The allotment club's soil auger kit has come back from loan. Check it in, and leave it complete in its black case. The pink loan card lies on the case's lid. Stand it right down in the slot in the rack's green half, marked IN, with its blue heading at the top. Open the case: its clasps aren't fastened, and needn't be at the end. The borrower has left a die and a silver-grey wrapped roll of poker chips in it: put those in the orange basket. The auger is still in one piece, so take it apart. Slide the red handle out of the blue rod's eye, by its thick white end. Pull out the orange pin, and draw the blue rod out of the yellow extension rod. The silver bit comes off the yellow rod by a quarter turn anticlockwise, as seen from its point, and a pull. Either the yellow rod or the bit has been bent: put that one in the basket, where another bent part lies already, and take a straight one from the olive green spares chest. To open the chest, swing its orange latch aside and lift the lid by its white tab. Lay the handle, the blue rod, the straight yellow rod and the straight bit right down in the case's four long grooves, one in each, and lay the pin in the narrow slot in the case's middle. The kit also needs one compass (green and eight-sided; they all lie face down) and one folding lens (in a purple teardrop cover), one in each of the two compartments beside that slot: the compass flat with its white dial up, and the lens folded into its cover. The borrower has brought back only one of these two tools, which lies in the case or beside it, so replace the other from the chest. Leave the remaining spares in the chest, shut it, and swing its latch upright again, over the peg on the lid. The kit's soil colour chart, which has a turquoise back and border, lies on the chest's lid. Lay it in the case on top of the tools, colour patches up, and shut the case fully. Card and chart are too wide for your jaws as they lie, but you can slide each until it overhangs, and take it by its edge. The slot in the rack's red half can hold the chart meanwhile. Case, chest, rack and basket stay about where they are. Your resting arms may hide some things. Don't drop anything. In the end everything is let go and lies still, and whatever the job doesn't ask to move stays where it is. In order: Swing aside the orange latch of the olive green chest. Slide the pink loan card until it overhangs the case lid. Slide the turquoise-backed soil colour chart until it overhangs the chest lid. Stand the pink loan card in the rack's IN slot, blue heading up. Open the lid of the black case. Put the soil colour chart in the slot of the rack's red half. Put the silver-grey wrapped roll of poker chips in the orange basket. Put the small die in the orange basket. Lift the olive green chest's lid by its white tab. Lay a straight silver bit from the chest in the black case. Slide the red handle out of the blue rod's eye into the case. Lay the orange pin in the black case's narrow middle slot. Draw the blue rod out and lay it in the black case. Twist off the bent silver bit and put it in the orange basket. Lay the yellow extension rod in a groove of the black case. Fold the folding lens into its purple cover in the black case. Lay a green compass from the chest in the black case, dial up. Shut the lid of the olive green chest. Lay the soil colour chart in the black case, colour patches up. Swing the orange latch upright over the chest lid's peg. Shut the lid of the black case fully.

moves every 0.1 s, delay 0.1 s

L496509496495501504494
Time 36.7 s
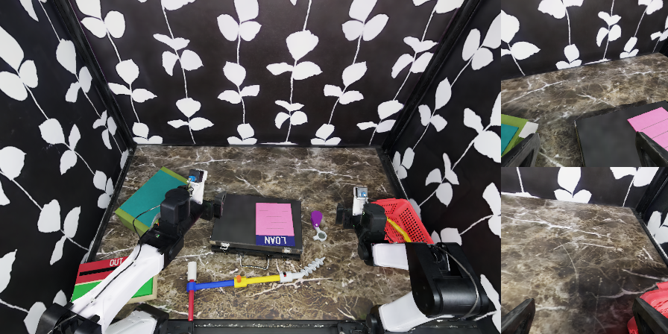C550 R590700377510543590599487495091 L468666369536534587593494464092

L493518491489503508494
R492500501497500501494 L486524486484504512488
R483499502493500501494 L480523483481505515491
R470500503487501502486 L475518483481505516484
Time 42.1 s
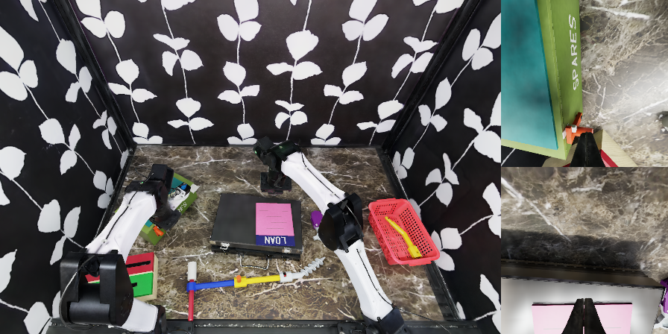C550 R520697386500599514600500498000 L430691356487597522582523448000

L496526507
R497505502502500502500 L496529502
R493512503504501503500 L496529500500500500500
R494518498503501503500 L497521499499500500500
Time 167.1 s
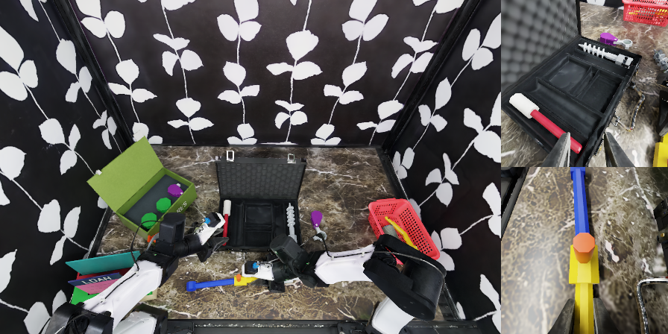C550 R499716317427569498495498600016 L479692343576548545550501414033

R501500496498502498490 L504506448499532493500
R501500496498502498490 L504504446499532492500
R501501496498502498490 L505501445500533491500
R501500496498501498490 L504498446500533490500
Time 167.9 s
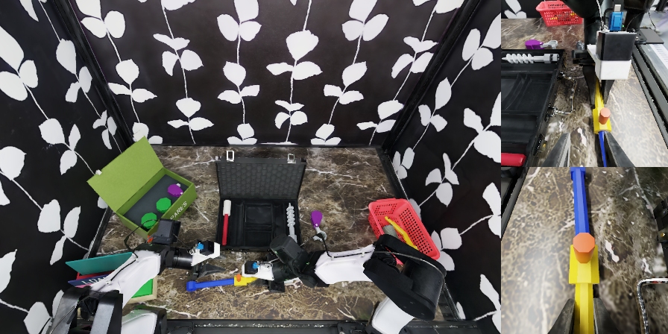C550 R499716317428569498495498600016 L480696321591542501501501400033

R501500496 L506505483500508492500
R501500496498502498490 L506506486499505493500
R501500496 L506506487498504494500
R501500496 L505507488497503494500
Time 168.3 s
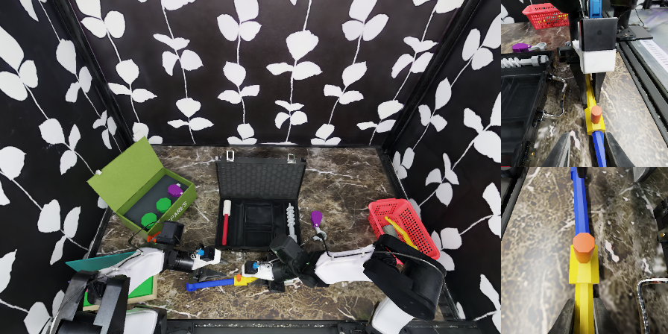C550 R499716317428569498495498600016 L481700319592540496493505400033

R501500496498501498490 L505506490496502495500
R501500496498501498490 L504505489495501495500
R501500496 L503502486494502495500
R501500496498501498490 L501501485493502496500
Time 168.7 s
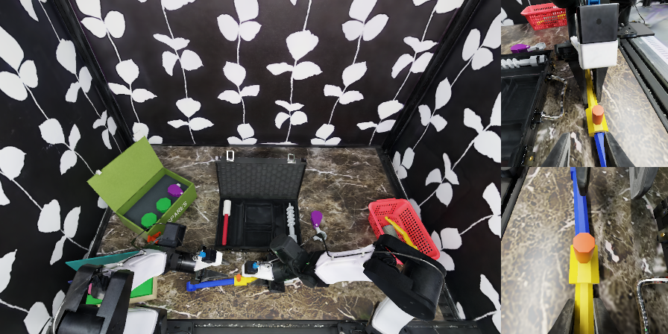C550 R499716317428569498495498600016 L482701320592539496493507400033

R501500496498502498490 L501501484492502496500
R501500496498501498490 L501500484492502496500
R501500496 L501500484492502496500
R501500496 L501500484492502496500
R501500496 L501500484492502496500
R501500495498501498490 L501500486493502496500
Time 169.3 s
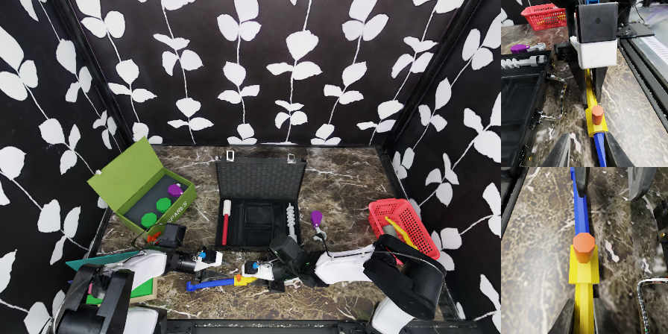C550 R499716317428569498495498600016 L482702319592538496493506400033

R501500496 L501500490495501497500
R501500496 L501499494497501498500
R501500496 L500499497
R501500496498502498490
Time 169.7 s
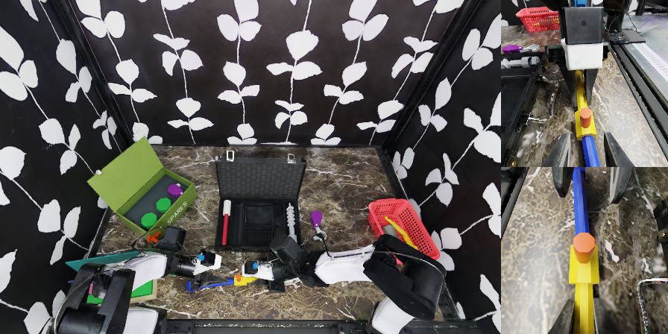C550 R499716317428569498495498600016 L482702316593535493492501400033

R501501495498501498490
R501500496
R501500496 L500500502
R501500496 L500500502
R501500496 L500500502
R501500496498501498490 L500500502
R501500496
R501500496
R501500496
R501500496 L505504507502499500500
R501500496 L511507512504498500500
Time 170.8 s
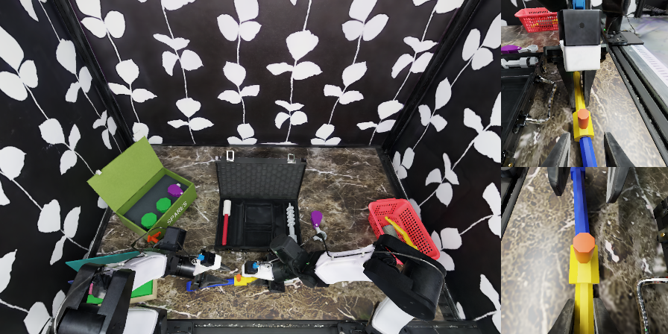C550 R499716317428569498495498600016 L482701316593535492491500400033

R501500496 L516511511504498500500
R501500495 L517513509503497500500
R501500496498501498490 L512509510503496500500
R501501496498501498490 L511506511503495500500
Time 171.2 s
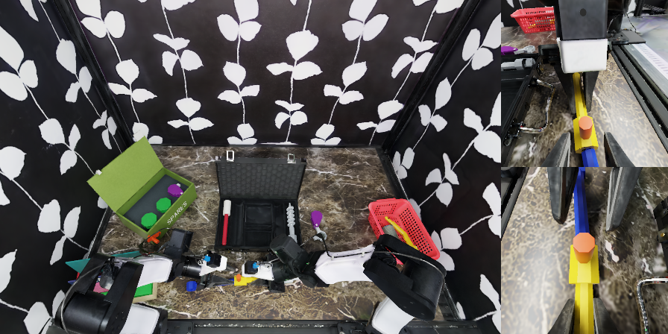C550 R499716317428569498495498600016 L487705316594534491490501401033

R501500496498502498490 L511503511503495500500
R501500496498502498490 L509503508502496501500
R501500496 L507504506502497501500
R501500496 L506504504501497501500
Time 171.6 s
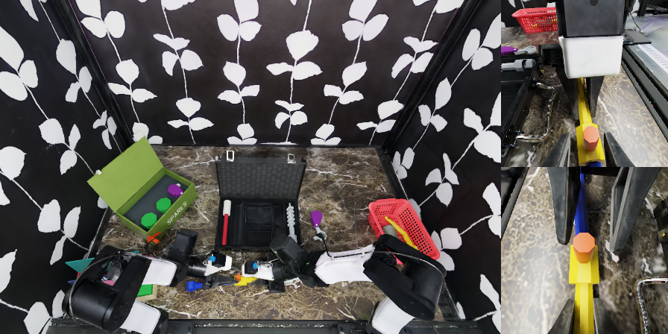C550 R499716317428569498495498600016 L490706317594533492491502400033

R501500496 L507507500
R501500495 L505506500
R501501496 L503505500500499502500
R501501496 L500504500
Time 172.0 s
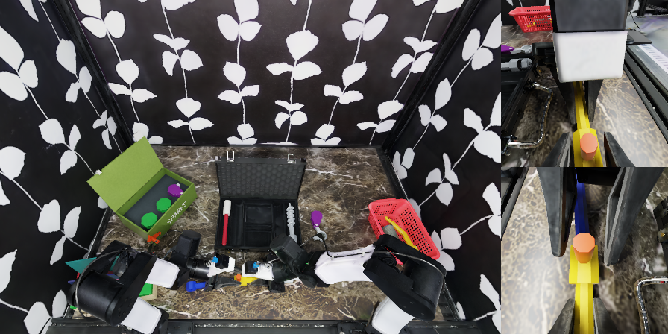C550 R499716317428569498495498600016 L491707316594533492491501400033

R501500496 L500504500
R501500496 L500504500
R501500496 L500504500
R501500496 L499504501
R501500496 L499504501
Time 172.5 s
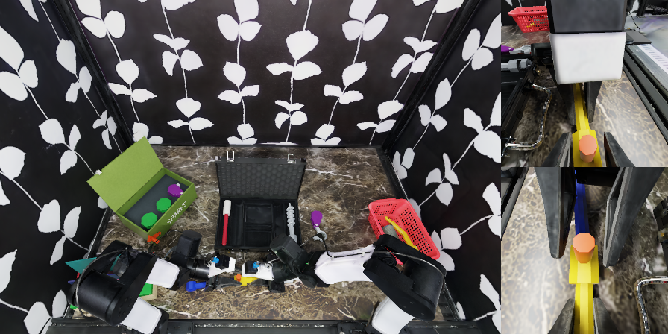C550 R499716317428569498495498600016 L492707316594534491490501400033

R501500496 L499504501
R501500496 L499503501500499502467
R501500496 L500502501500499501467
R501500496 L500501500500500500486
R501501496 L500501501500500500487
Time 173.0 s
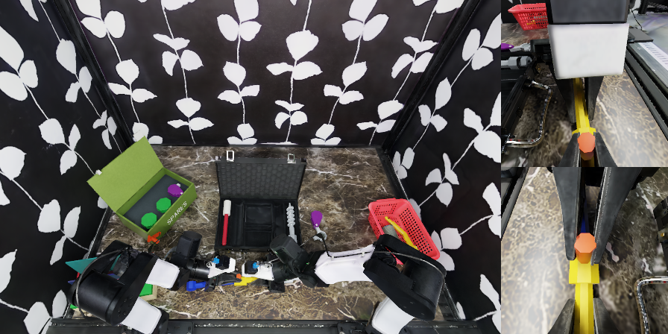C550 R499716317428569498495498600016 L492708316594535492491501400013

R501500496 L500501500500500500487
R501500496 L500500500500500501487
R501500496
R501500496
R501500496
R501500496
R501500496
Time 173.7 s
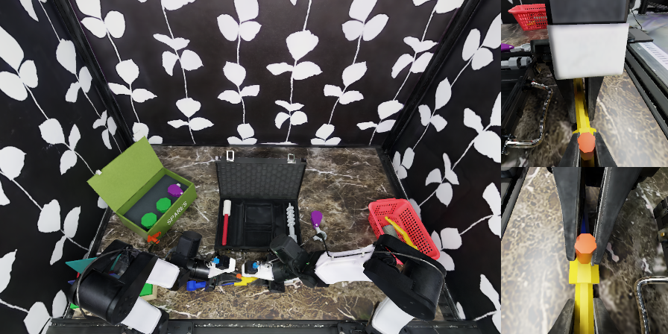C550 R499716317428569498495498600016 L492708316594535492491501400014

R501500496
R501500496
R501500496
R501500495
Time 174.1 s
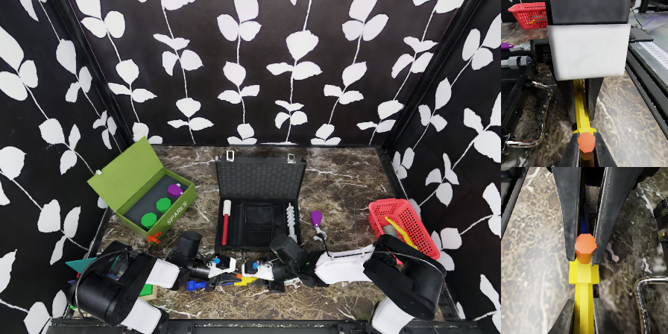C550 R499716317428569498495498600016 L492708316593535492491501400014

R501500496
R501500496
R501500496
R501500496
R501500496 L500494500
R501500496 L500487500
R501500496 L499482499499500500490
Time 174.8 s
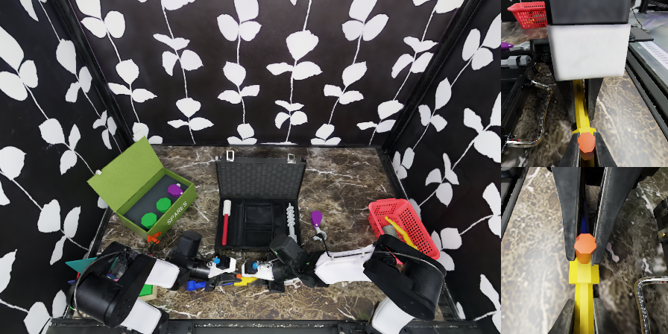C550 R499716317428569498495498600016 L492708316593536492491501400013

R502500497 L499480499498500499490
R502500497 L500479500
R502501497 L500478500
R503501497 L501483501499500498490
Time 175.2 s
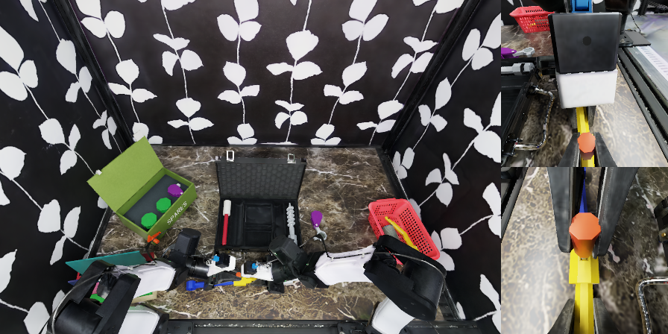C550 R499716317428569498496498600016 L491702315593537492491501400013

R502501498 L501488502
R502501498 L501493502
R501501498 L502493503
R501501498 L502492504502500497490
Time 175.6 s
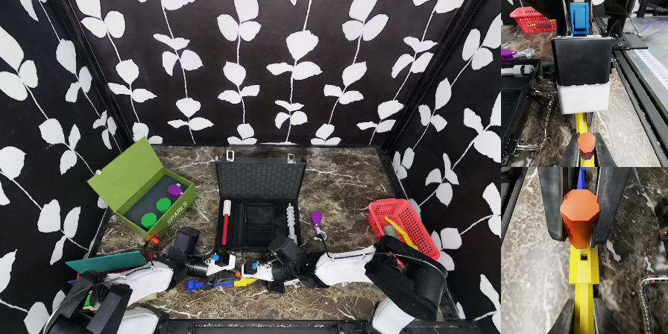C550 R499716316428570498497499600016 L491700315593537492492499400013

L502492504502500497490
L502492504502501497490
L502492504503501497490
L503493503503501497490
